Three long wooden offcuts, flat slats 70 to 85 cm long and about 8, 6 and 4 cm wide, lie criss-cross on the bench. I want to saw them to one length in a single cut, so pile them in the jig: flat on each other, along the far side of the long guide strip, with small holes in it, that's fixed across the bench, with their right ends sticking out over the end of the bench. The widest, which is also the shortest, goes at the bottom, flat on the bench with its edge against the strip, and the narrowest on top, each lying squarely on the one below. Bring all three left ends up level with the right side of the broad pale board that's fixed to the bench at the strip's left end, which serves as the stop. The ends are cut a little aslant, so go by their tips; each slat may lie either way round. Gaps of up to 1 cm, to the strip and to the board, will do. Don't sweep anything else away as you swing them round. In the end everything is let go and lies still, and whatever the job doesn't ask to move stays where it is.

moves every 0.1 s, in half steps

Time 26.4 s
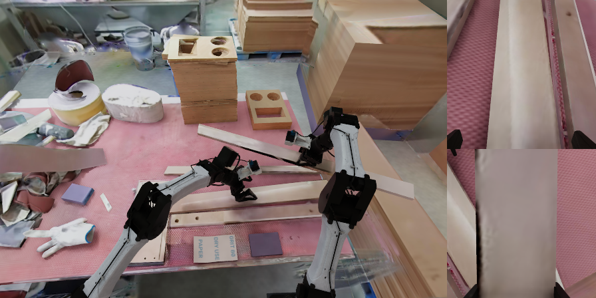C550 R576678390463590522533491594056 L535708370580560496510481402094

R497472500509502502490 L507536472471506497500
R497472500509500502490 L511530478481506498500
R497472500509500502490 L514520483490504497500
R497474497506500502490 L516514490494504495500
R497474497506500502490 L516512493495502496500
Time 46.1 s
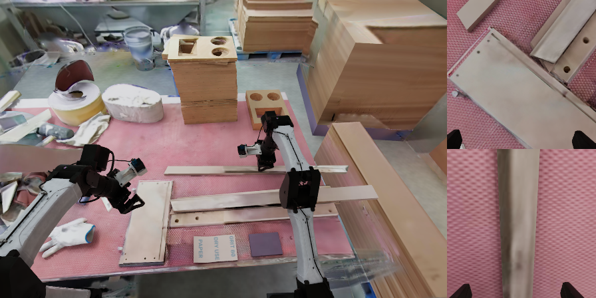C550 R541699400478597506495493600073 L430679347538587531566498425095

R508526512501502493500
R510530510501502493500
R508528512501502493500
R508528512501502493500
R508528512501502493500
R508528512501502493500
R508526512501502493500
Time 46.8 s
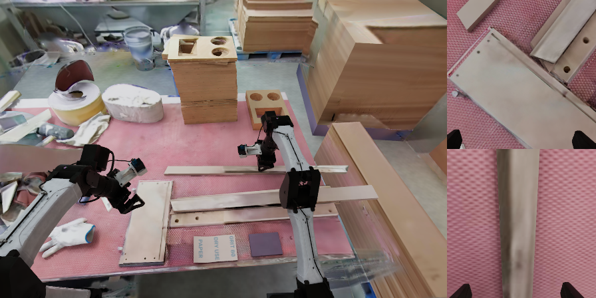C550 R541699400479598506495493600073 L430679347538587531566498425095

R505526512
R504524511
R502518510
R504516508
R502516507
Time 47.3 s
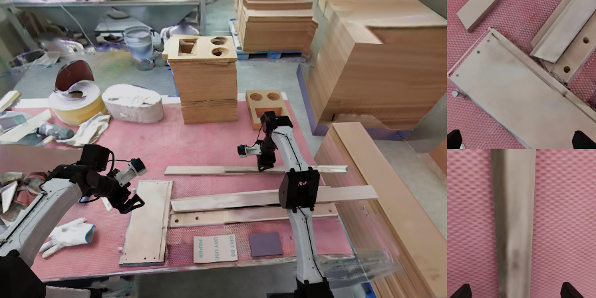C550 R541700400480598506496493600073 L430679347538587531566498425095

R502518504
R502518504
R502518504
R503536505496500499500
R503554505491500498500
R503568505491500498500
R504572501488500498500
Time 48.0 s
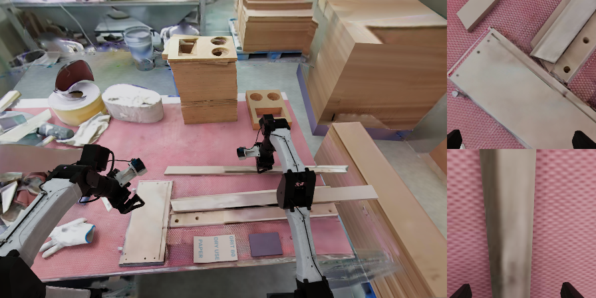C550 R541707401481598503496496600073 L430679347538587531566498425095

R505558497491500498500
R503546503
R503538503
R502528507
R503512513
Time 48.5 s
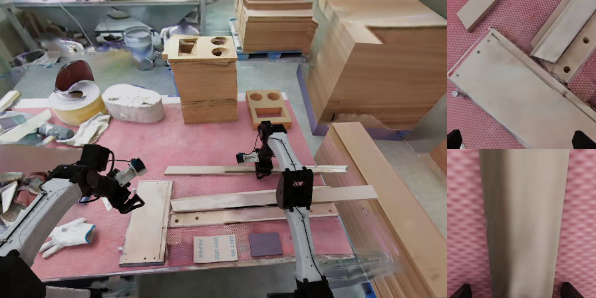C550 R541714400482598498496501600073 L430679347538587531566498425095

R503518513
R503518513504500501460
R503518513504500501460
R501516514506500499460
R502518507501500498461
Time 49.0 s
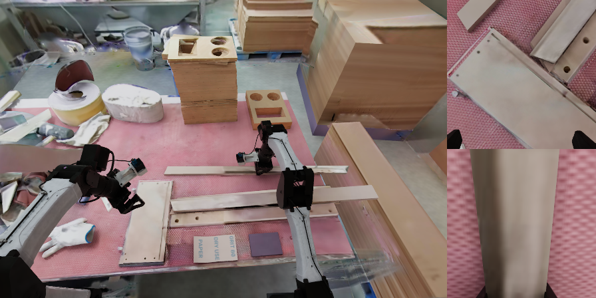C550 R541714400481598500496499600040 L430679347538587531566498425095

R503520505500500500461
R503518505501500498461
R501492511507500501490
R498468512510500503490
R498432509515500504490
R496396505519500505490
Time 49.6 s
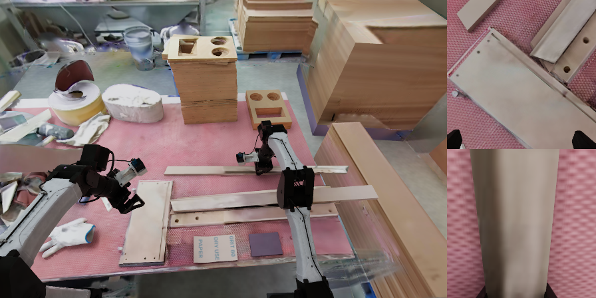C550 R541714400481598500496499600040 L430679347538587531566498425095

R497376485516500505490
R497356466516500505490
R497356466516500505490
R493368474516500505490
R494400492516500505490
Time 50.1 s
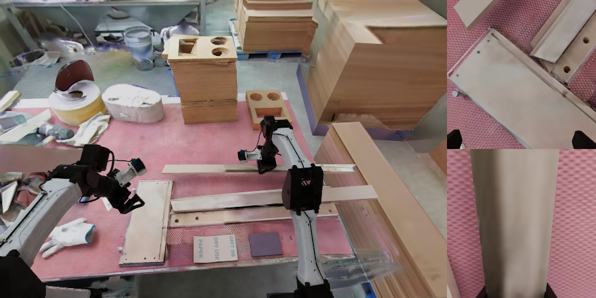C550 R542701394481598501496499600040 L430679347538587531566498425095

R494430498513500506490
R496444499511500506490
R497444500512500505490
R496440505513500506490
R495440506513500506490
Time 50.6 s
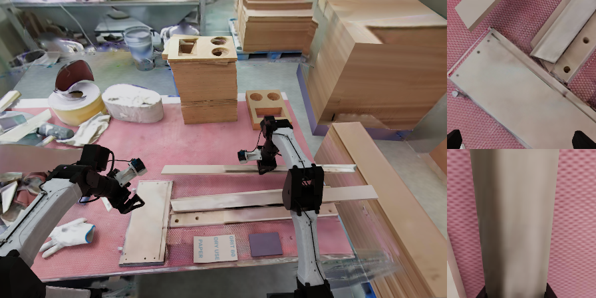C550 R542701392482598499496500600040 L430679347538587531566498425095

R495438506513500506490
R495438506513500506490
R504440485513498506490
R515442466515496504490
R527440442516494505490
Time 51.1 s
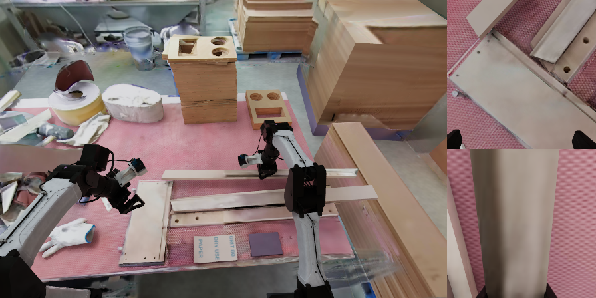C550 R543703386482598494496505600040 L430679347538587531566498425095

R531430443521494506490
R535428454528492507490
R527434486528494507490
R524446486526494506490
R520456485523494506490
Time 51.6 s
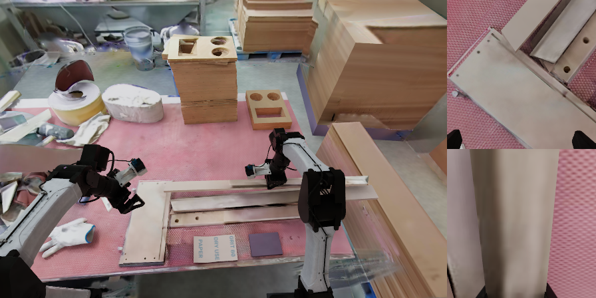C550 R548701373482598496493503600040 L430679347538587531566498425095

R520460472519492505490
R520454475519494505490
R517450488522494505490
R514452496522496505490
R510460503521496506490
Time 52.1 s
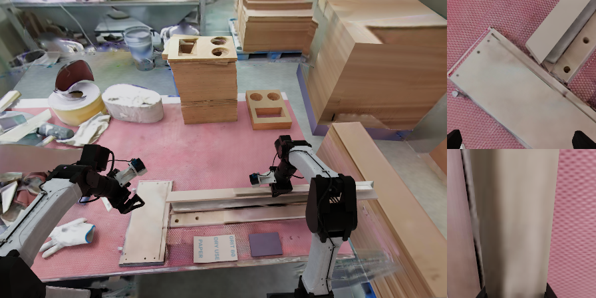C550 R551700366482598496491502600040 L430679347538587531566498425095

R506468508519496505490
R505474509519496505490
R504476508519498505490
R504474508522498505490
R504470511522498505490
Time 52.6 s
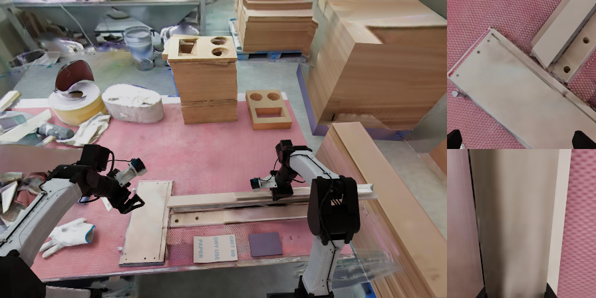C550 R552704363482598497490502599040 L430679347538587531566498425095

R503464518522498505490
R502458523519498505490
R502458523519498505490
R503458518517498504490
R503458518517498504490
R502458517516498505490
R502458517516498505490
R502458517516500505490
R506470515513500506490
R510480513509500505490
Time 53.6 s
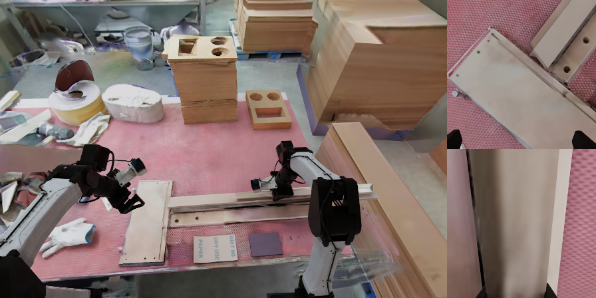C550 R553704364482598498489500599040 L430679347538587531566498425095

R511486512508498506490
R508490509506498505490
R504496508503498505490
R501500508503498505490
R502504504502498504490
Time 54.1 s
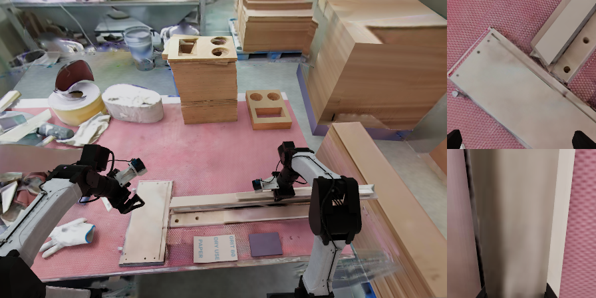C550 R554706364482598497490501599040 L430679347538587531566498425095

R503504503500498503490
R505508497499498502490
R509514492497498500490
R508512494497498500522
R508512494497498500522
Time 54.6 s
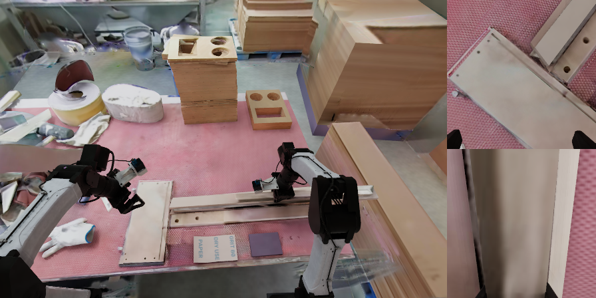C550 R554706363481598496490502599050 L430679347538587531566498425095

R508510494497498500521
R508510494
R508510494
R508510494
R508510494
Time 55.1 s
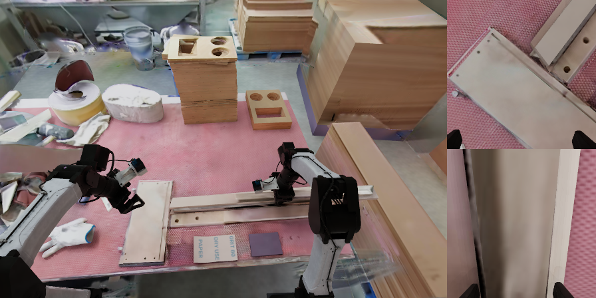C550 R554707363481598496489502599061 L430679347538587531566498425095

R507486495
R504460498
R498418499500500500507
R497384500504500501507
R491358485510500503522
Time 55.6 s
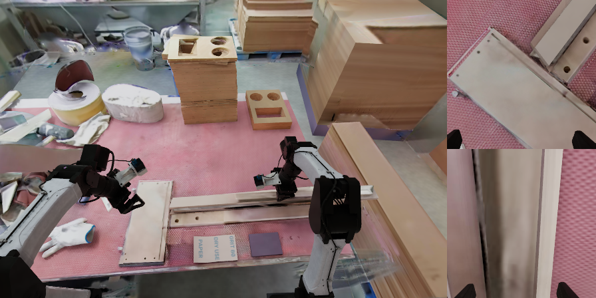C550 R555698365481598496489501599071 L430679347538587531566498425095

R488342467516500503519
R486356460516500503520
R487380466513500503510
R487426474505502504506
R490460481
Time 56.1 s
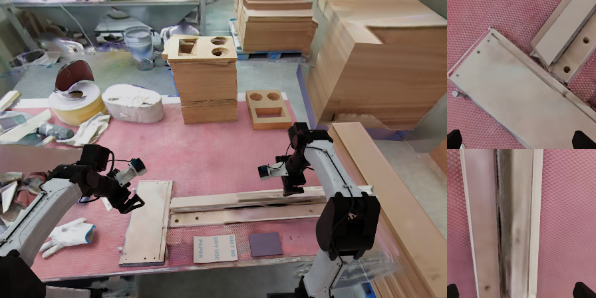C550 R555678361481598505489493599094 L430679347538587531566498425095

R489476486
R489478491
R490476497505502504500
R490476497505502504500
R490476497505502504500
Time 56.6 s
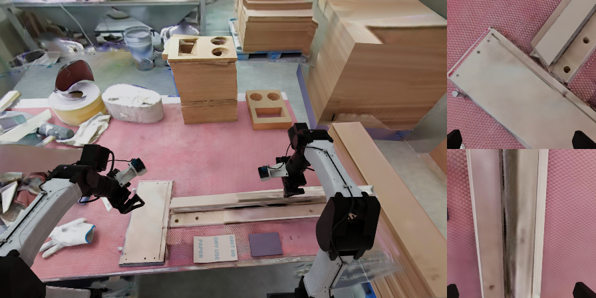C550 R555678360481598503489495599094 L430679347538587531566498425095

R490478497505502504500
R488476498505502504500
R488476498505502504500
R488476498505500504500
R488476498507500504500
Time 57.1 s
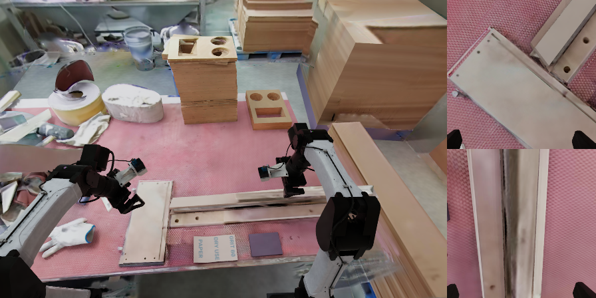C550 R555678360481598503489495599094 L430679347538587531566498425095

R488476498507502504500
R488476498507500504500
R490478500507500504500
R490478500507500504500
R488476498507500504500
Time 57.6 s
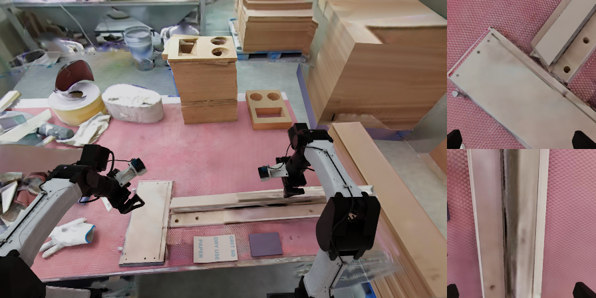C550 R555678360481598503489495599094 L430679347538587531566498425095

R488476498507500504500
R488478498507500504500
R490478500507500504500
R490478500507500504500
R490476500507500504500
R488476498507500504500
R488476498507500504500
R488478498507500504500
R490476500507500504500
R488478498507500504500
R488476498507500504500
R490476500507500504500
R490476500507500504500
R488476498507500504500
R488476498507500504500
R488478498507500504500
R490478500507500504500
R490478500507500504500
done
